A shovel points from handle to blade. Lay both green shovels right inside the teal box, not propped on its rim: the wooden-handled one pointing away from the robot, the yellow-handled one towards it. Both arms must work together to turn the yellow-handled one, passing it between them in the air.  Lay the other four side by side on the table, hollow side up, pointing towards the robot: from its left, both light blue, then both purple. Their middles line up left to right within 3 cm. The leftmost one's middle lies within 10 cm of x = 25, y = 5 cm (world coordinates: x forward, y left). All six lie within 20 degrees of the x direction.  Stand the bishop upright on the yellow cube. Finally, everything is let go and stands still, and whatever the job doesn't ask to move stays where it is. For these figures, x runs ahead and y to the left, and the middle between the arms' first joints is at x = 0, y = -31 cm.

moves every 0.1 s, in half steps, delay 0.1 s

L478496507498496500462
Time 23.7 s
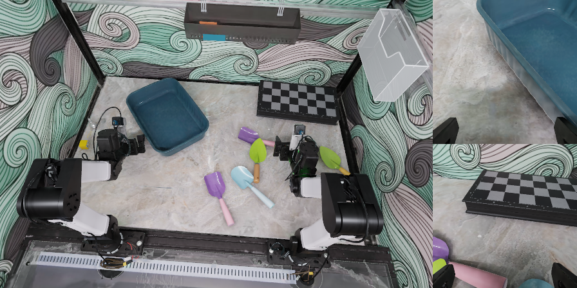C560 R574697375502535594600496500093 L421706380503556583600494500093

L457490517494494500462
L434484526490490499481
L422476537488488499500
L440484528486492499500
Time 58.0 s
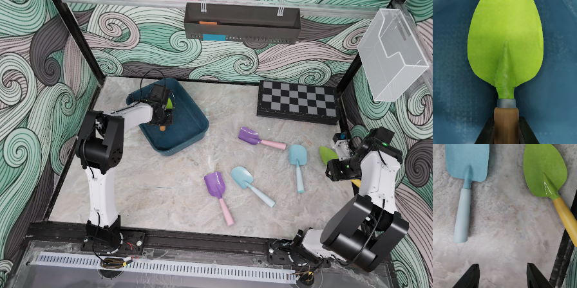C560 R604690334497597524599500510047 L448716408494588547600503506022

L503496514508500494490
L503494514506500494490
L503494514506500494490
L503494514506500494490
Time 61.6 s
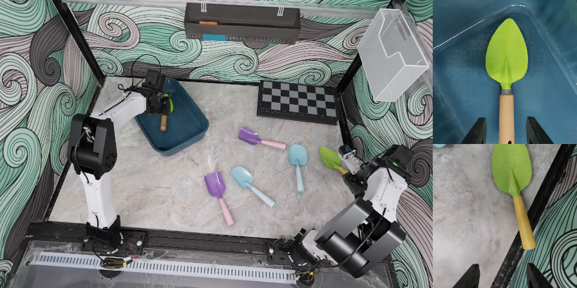C560 R622694331516591537586468541047 L448696409497587549600500506042

R541500507508476473500 L502396462
R531500508509480477500 L502412468
R525510510507482482500 L504436474
R519518511507486486500 L505456480
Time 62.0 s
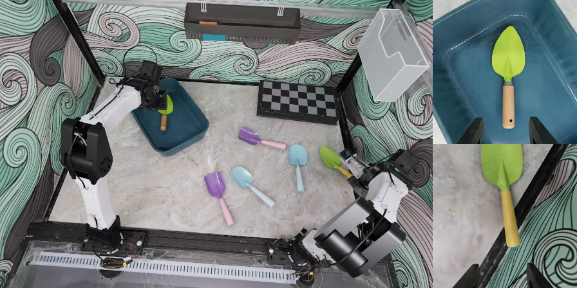C560 R627695331523589540578459548047 L448687405497587548600501506045

R515522511507488490500 L505464486
R513520511507490492500 L507462490
R513518511506492494500 L507462492506498498500
R511520511506494496500 L508460494508498498500
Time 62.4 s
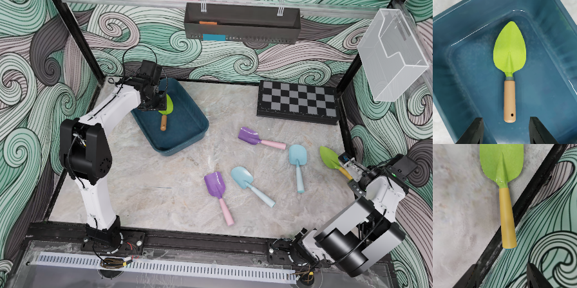C560 R629698331525587543573454550047 L448687404496588547600501506045

R509522509504494498500 L508460494508498498500
R507524510504494498500 L508460494508500498500
R507520510504494498500 L508460494508500498500
R504514508 L508460494508500498500
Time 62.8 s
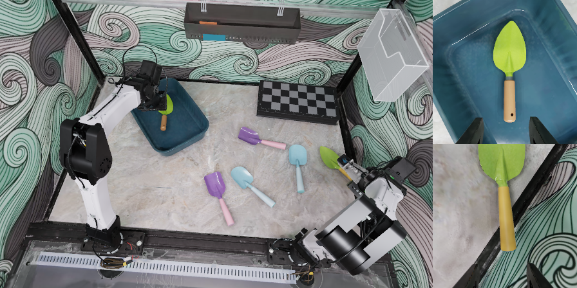C560 R630700331526586544571452551047 L448687404496588547600501506045

R504510508 L508460494508500498500
R502508508 L508460494508500498500
R501508508 L506466494506500498500
R498510506 L504480496
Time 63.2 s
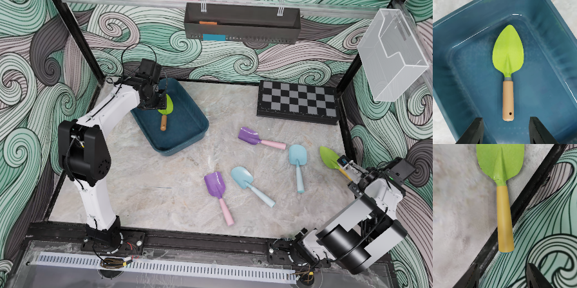C560 R631700331527585545570451552047 L448682404497587550600500505045

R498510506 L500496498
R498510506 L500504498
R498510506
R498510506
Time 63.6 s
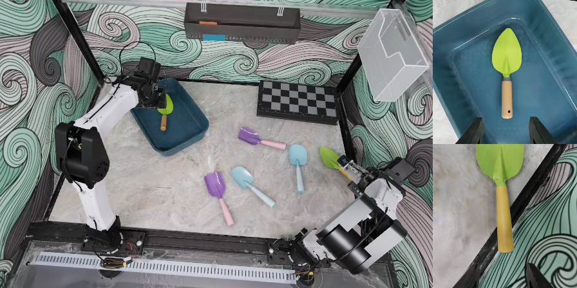C560 R631701332527585545570451552047 L448682403498587550600500505045

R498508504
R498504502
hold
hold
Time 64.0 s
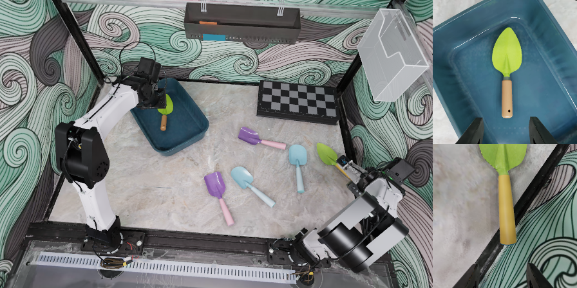C560 R630701332526585545570451552047 L448682403497587550600500506045

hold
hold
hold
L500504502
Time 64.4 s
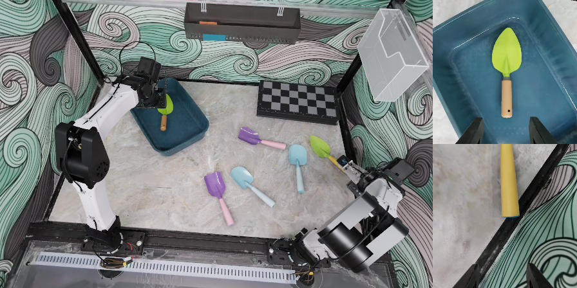C560 R630702332525585546570451552047 L449681403498587550600500506045

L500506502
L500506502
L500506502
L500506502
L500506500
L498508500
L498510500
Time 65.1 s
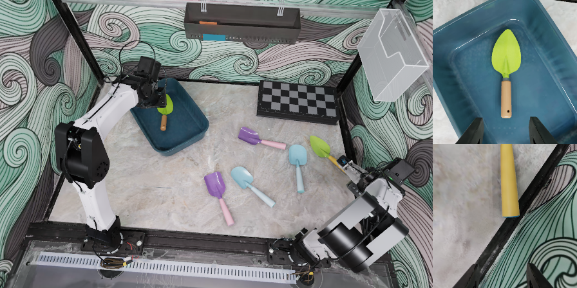C560 R630702332525585546570451552047 L449681404498586550600499506045

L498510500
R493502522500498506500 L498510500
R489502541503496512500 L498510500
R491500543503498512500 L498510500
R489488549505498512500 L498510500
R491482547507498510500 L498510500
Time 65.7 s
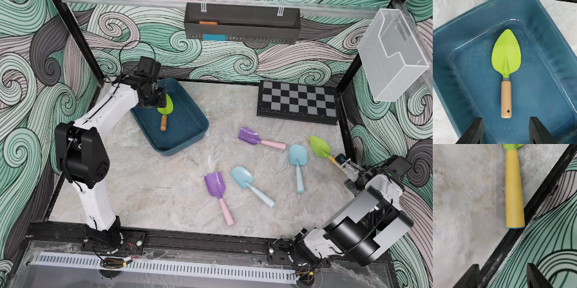C560 R629704336520587545572456553047 L449681404498586550600499506045

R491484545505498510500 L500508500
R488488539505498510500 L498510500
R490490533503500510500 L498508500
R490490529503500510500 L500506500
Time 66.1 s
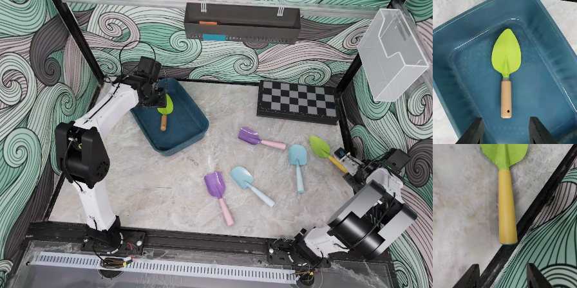C560 R628704341516587547573458554047 L449681404498587550600499506045

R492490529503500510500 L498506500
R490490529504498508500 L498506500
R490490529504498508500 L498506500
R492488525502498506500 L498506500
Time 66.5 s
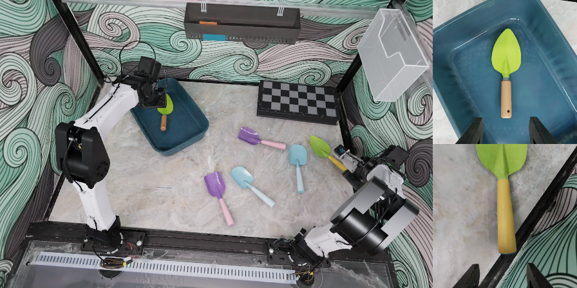C560 R627704343512587548574460554047 L449681404498587550600499506045

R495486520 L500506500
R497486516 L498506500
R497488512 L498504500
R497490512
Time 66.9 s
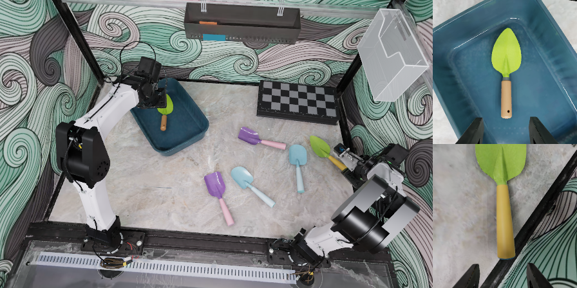C560 R627704344511587548574461554047 L449682404498587550600500506045

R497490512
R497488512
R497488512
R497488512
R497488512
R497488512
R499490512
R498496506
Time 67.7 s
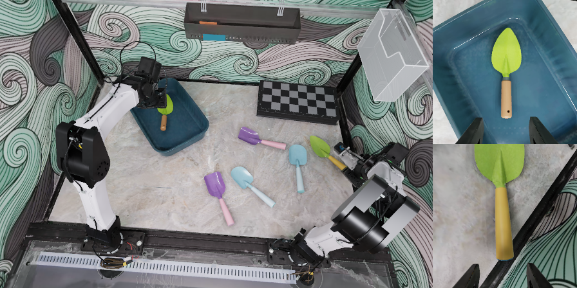C560 R627702346511587548574460554047 L449682404498587550600500506045

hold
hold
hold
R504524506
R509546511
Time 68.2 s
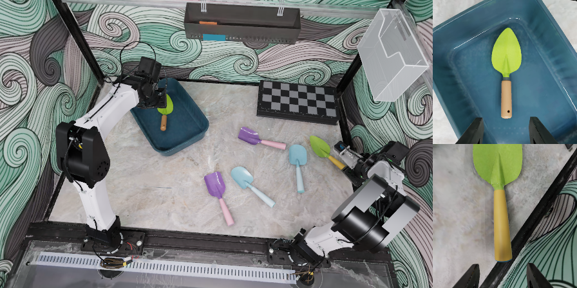C560 R627703346511587548575461554047 L449682404497587550600500506045

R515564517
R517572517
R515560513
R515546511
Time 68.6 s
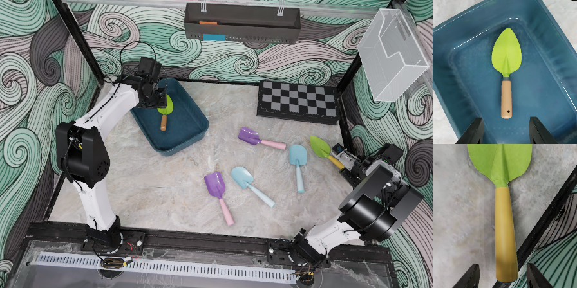C560 R629714348509588547575464555047 L449682404497587550600500506045

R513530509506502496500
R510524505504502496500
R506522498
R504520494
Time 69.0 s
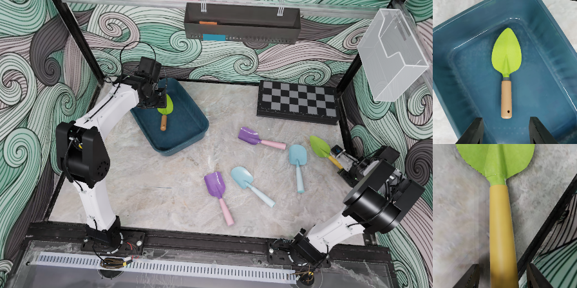C560 R631717350511587548575461554047 L449682404497587550600500506045

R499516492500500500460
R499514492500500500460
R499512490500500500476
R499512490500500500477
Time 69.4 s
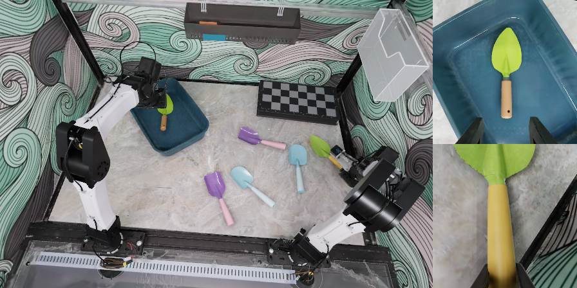C560 R631717350511587549575461554024 L449682404497587550600500506045

R497512490500500500477
R497512490498500500477
R497484490
R499456490
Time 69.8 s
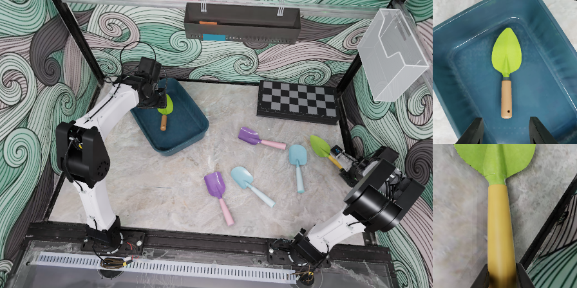C560 R631717351511586549575460554024 L449682404497587550600500506045

R499430490
R504406494
R506422496504502496490
R501454492
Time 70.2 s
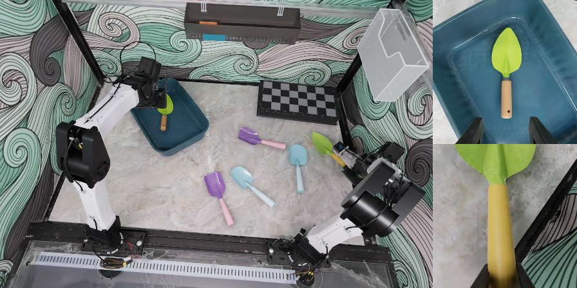C560 R631707351511587549575461554024 L449682404497587550600500506045

R497484488
R499492490
R502490494
R506488496
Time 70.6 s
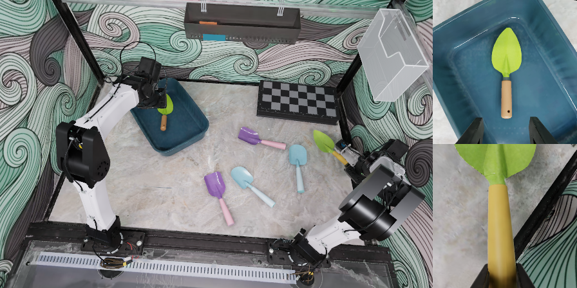C560 R630707350509588547575463554024 L449682404497587550600500506045

R506488498
R506488498
R506488498
R506486498
R506488498
R506488498
R506488498
R506488498
R506488498
R504488498
R504492500
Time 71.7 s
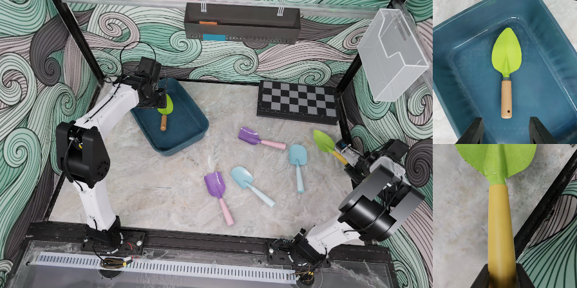C560 R630706350510587548575462554024 L449682404497587550600500506045

hold
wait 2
R478496499498496498490 L521494483496512500500
R454492501498492498490 L542490467490524501500
R428486501496488498490 L557486454486534499500
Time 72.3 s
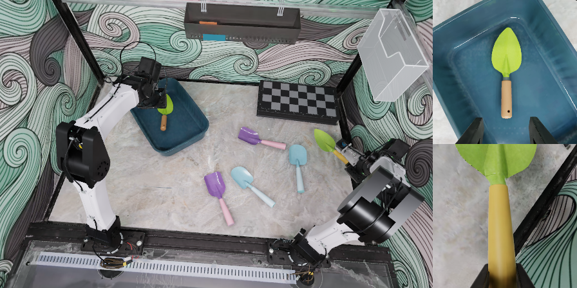C560 R629704350511587549574460554024 L450682403498587549600501504045

R410486504494482500490 L565478448484542497500
R418492501492486501490 L555470456488538495500
R420498497492486502490 L550464465492538495500
R417500493490484503490 L548462465492538493500
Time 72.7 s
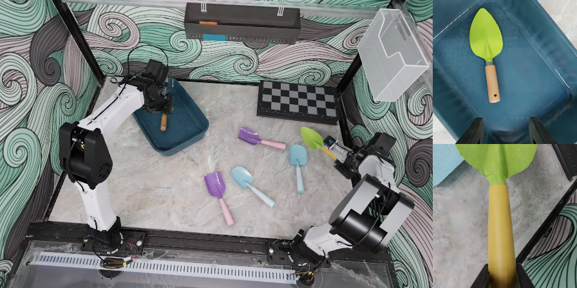C560 R616700352507586550568459561024 L457683396505591541599501486045

R411498494490482501490 L550462463492540493500
R407494494490478501490 L552462463493542490500
R407494494490478501490 L552464463493542488500
R409496492488478501490 L550464463493544488500
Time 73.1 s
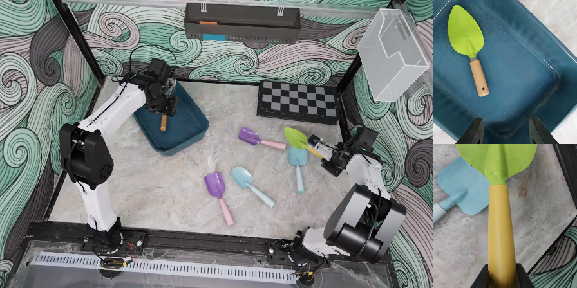C560 R601697354500587549559460570024 L463681392513593534595498470045

R411498492488478501490 L550460465495544488500
R411496492490478501490 L550462465495544486500
R413492493492478499490 L550466463495544486500
R414488495494476498490 L550468461495544486500
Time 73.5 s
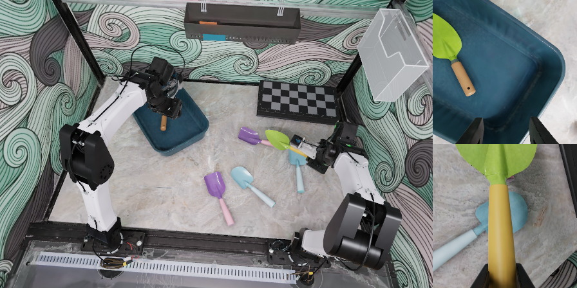C560 R586695354493588546548463579024 L468679388522593528588494453045

R416488497494476498490 L550470463495544484500
R418484501496476498490 L552470463497544484500
R418478505498478498490 L550470463497544482500
R418474509500478498490 L550472463497544482500
